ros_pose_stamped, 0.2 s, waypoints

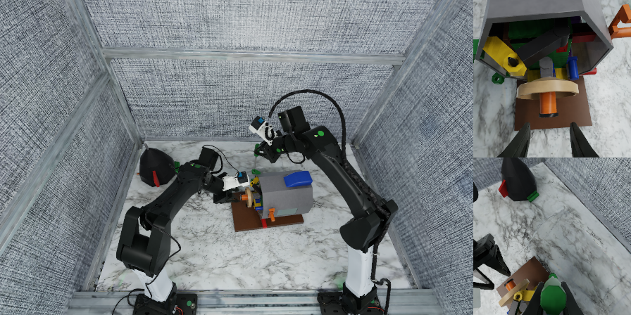R 432 -2 293, 41 58 -71, 82 -58 0, 18. L 333 73 153, 7 -70 -71, -100 -6 -4, 41. Camera -92 98 900, 63 -3 -78, -1 -100 3
right_pose: {position: {x: 0.4325, y: -0.0020, z: 0.2930}, orientation: {x: -0.820, y: -0.424, z: -0.342, w: 0.175}}
right_gripper: {position: 0.0177}
left_pose: {position: {x: 0.3332, y: 0.0730, z: 0.1530}, orientation: {x: 0.669, y: -0.639, z: 0.287, w: 0.249}}
left_gripper: {position: 0.0407}

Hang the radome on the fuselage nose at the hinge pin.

right_pose: {position: {x: 0.4322, y: -0.0011, z: 0.2923}, orientation: {x: -0.819, y: -0.425, z: -0.342, w: 0.176}}
right_gripper: {position: 0.0047}
left_pose: {position: {x: 0.3285, y: 0.1483, z: 0.1634}, orientation: {x: 0.784, y: -0.502, z: 0.309, w: 0.194}}
left_gripper: {position: 0.0409}
